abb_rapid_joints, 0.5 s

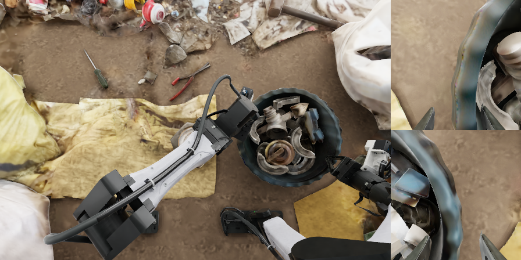R joints -68 84 59 -51 -30 -37, 188 -450 124, 55 -1 -84, -38 -89 -24, 53. L joints -48 109 76 -18 3 -23, 326 -164 103, 39 -51 -77, -50 -82 29, 49. Camera 141 -2 710, 25 -2 -97, 0 -100 2
T_ROB_R: MoveAbsJ [-68.4,84.3,59.1,-51.1,-30.2,-37.3], vmax, fine, tool0;
T_ROB_R: g_MoveTo 53.3;
T_ROB_L: MoveAbsJ [-48.0,109.0,75.9,-18.1,3.3,-23.2], vmax, fine, tool0;
T_ROB_L: g_MoveTo 49.2;

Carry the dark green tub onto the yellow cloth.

T_ROB_R: MoveAbsJ [-65.5,85.9,56.8,-46.7,-29.5,-33.8], vmax, fine, tool0;
T_ROB_R: g_MoveTo 54.2;
T_ROB_L: MoveAbsJ [-48.3,112.5,79.2,-16.5,2.4,-23.3], vmax, fine, tool0;
T_ROB_L: g_MoveTo 50.1;
